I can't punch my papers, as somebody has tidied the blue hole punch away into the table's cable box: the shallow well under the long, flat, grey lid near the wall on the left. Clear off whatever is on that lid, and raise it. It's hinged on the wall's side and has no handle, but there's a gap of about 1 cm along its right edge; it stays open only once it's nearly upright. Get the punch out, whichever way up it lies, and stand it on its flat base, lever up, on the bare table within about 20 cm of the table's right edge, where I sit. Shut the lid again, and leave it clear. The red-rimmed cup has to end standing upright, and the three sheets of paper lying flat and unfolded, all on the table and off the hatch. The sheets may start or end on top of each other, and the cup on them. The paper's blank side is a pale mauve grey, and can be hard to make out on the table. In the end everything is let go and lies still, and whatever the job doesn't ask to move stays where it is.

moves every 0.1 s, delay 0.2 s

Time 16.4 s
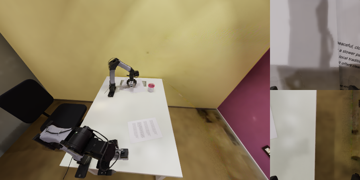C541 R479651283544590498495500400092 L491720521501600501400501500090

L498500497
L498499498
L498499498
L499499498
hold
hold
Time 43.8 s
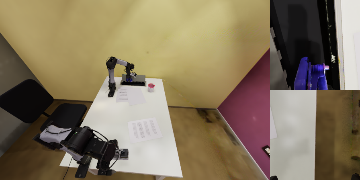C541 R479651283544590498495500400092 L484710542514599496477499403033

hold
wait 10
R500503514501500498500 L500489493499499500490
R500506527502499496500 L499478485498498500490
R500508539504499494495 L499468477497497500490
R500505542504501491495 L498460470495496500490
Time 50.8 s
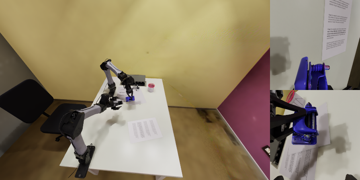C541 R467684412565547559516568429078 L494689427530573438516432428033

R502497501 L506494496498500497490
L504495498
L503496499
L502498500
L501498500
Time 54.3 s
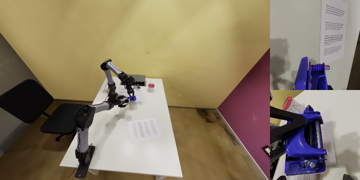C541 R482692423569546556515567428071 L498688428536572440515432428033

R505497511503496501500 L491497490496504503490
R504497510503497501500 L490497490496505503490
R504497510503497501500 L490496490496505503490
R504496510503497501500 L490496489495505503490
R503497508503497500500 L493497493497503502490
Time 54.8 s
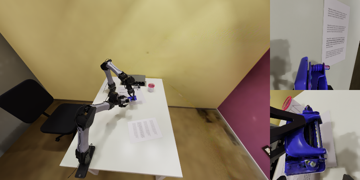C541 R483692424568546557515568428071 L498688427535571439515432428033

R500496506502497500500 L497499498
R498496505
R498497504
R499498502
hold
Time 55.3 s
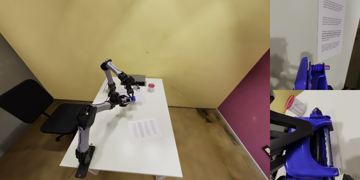C541 R484691426567545560516569430071 L496687425531570436514430430033

hold
hold
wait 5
R500501500500500500460
R500501500500500500460
R500501500500500500470
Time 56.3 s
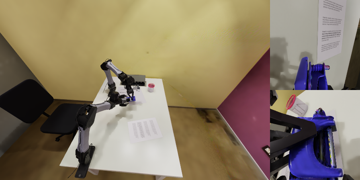C541 R484691426567545560517569430053 L496687425531570436514430430033

R500501499500500500470
R500501500500500500470
hold
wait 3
L500500500500500500529
L500500500500500500529
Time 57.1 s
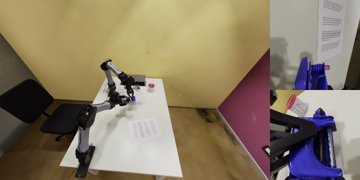C541 R484691426567544560517569430053 L496687425532570436514430430033

L500500500500500500521
R500495499
R500493499
R500493499
R500493499
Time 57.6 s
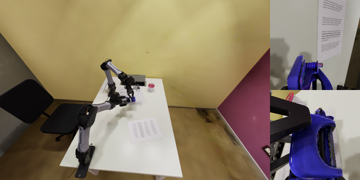C541 R484693426566546560516569429053 L496687425532570436514430430061

R500493499
R500493499 L496492509
R500494499 L491483518
R493489492 L489477537505500499500
R486485485 L491477555510500499500
R484482468498500499490 L497489570518500500493
R486476456497501497490 L498503577525501501493
R496480441492500496490 L498514581530502503491
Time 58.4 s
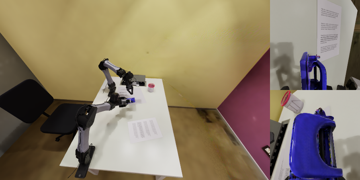C541 R482694421565548558516567427053 L496676439540570441512432428058

R507491430487499495490 L497518583532503503495
R516504423482498495490 L497517585532504503493
R520512419480497495490 L497516584532505503495
R515515422479495496490 L495517584531506506495
R510514426479492496490 L495517583530507508500
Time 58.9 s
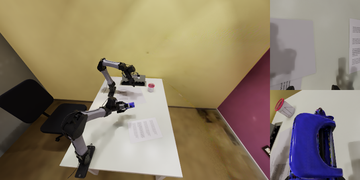C541 R484690395569551551518556419053 L501677471545583469514459410046

R507512429480491497490 L494520582528507512500
R506512428481491497490 L493522581527508515500
R503514428481490497490 L490522580525509518500
R500516429482489498490 L488522580523510520500
R498517429482489498490 L485522580521511523500
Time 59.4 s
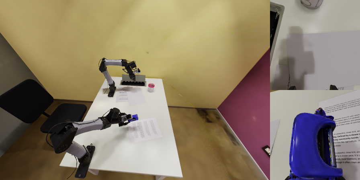C541 R491694359571559539523533408053 L502680507539592501514495401043

R496516431484488498490 L483523579519511525500
R493516433485487499490 L481524578518511527500
R491517435486486499490 L480525577517510528500
R489517438487484499490 L480525575515510527500
R488519440488483500490 L481526573513509526500
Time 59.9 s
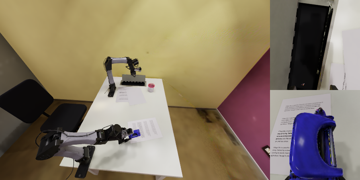C541 R493699328573562529525515404053 L501684536522595522507521402043

R488527451490483500490 L484528568509507521500
R488534461492483500490 L489530565506506516500
R488547484496484501490 L493524544503504511500
R493553499499486500490 L496517525501504507500
R498534509501488497490 L498511509499503505500
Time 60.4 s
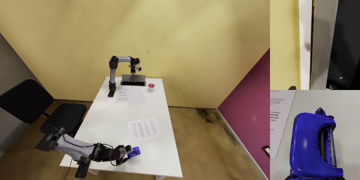C541 R490710301570568523530501405053 L497692562505594533496533406043

R504510510502491494490 L498510505499502504500
R509491508503493491490 L498510504498501504500
R508490507503495493490 L497512503498500504500
R503495507504496497490 L496511503498500504500
R500498507504496499490 L495509502498499504500
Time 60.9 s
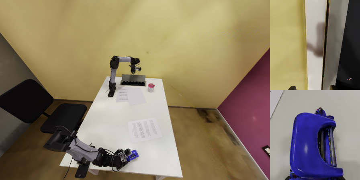C541 R490719302568568527538499407053 L498692564505594534493534406043

R499499506504497499490 L496505501
R499500504503498500490 L497502500
R499502503 L498500498
R498503502 L498500498
R498503500 L498500498
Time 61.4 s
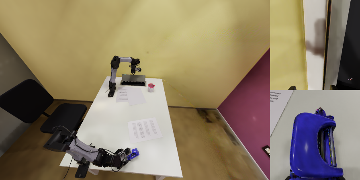C541 R490717304569565531541500409053 L498694565502594533492533406043

R498503500 L498501498
R498503500 L498501498
R499502500 L498501499
R499502500 L498501499
L498501499
R499502500
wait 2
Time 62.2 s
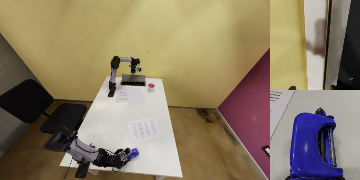C541 R490718304568566532541501409053 L498694565502594533492533406043

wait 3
R500509499 L500511499500500500494
R500517499 L500521498500501500495
R500519500 L499526489500501500492
R502513499 L500526482501501499494
R506502498499500496490 L504516475504500497492
R502502499 L508505471508500494495
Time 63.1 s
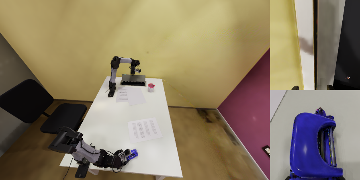C541 R489724304568566532541502409053 L494703561496595530491529405032

R500502499500500500520 L509499467511500492495
R499502500500500501520 L507499463511500492500
R496497498500500501517 L507506465513499492500
R492494498 L507510468516499492500
R488486496 L506514474517498491500
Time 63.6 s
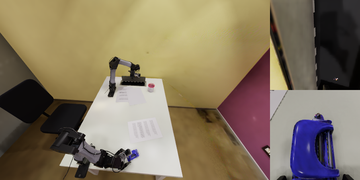C541 R490724304569565532541501409071 L493708548496593537488536408027

R484480496 L507514480518497490500
R480474496500499503500 L508513487516496489500
R476472496501499505500 L510511492515497488500
R476467498501498506500 L511508497512497488500
R480462498501498506500 L511507499509497490500
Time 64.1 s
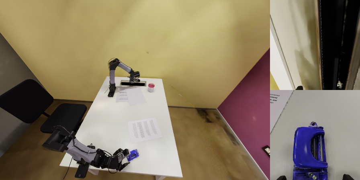C541 R487714301572562530539498408071 L492718537497587549486548414027

R483464500501497506500 L511506499507498491500
R481466500502497507500 L510504500506498492500
R479466501502498508500 L508503501505499493500
R479465501502498507500 L508500502505499494500
R483474503502498505500 L507499496505499494500
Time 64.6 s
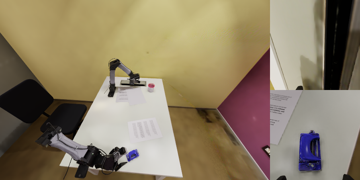C541 R484699298572563529539499408071 L492721536499585553490552416027

R485488504502498505500 L507498490504499494500
R487498505502498506500 L506488484502500495500
R490497504501498504500 L503478480498499496500
R493495503 L500466478494500495505
R495493502 L501454475491500493505
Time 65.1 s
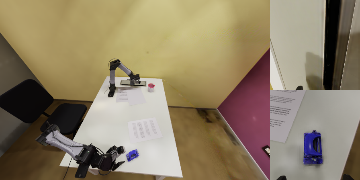C541 R481694299569565531539501408071 L494721532500585553490553416027

R496492501 L502458477490501492500
R497493501 L500461472486503492507
R498497501 L496465468483504492507
L496470470484504493500
L498466469483505491506
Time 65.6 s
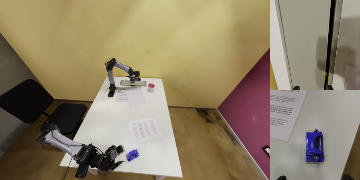C541 R480692299569565531541501409071 L494706527507589545493546411037

L499467469483506491506
L499468470483506491500
L500476475487505492500
L500479478488505493507
L499482480489505493507
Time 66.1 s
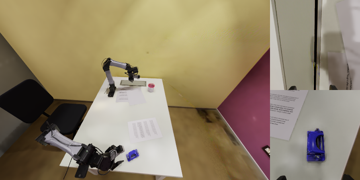C541 R479692299568566532541502409071 L494695519516594530493531405044

L501479481490505492500
L502478484491504492500
L502479485492504492500
L502481486492503493500
L501482486493503493500
